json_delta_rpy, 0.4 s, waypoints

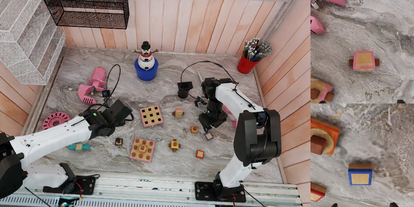R 251 -277 70, -24 -13 -96, 50 -87 -1, 49. L 272 159 114, 63 15 -76, 21 -98 -2, 65. Camera -91 -30 853, 50 1 -86, 4 -100 2

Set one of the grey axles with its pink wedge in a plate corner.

{"right": {"position": {"x": -1.6, "y": 3.3, "z": 4.8}, "rotation": {"roll": 0.0, "pitch": 0.1, "yaw": -0.2}}, "left": {"position": {"x": 4.8, "y": -3.5, "z": -4.6}, "rotation": {"roll": -0.8, "pitch": 0.4, "yaw": -0.1}}}
